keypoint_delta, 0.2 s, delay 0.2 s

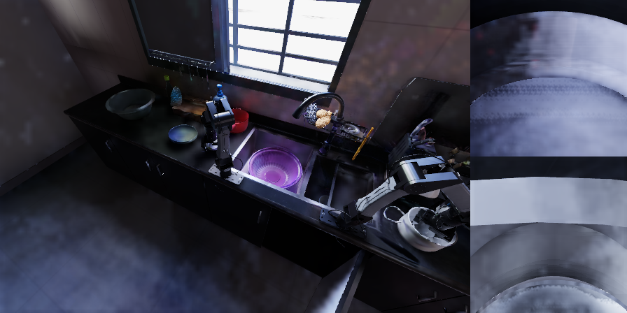R 819 828 349, 15 98 16, 67 2 -74, 78. L -142 854 876, 0 100 -1, 100 0 4, 92. Camera 1068, 0 73 69, 100 1 0

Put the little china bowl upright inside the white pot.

R498501501491501508512499487 L499498502486499502516500503
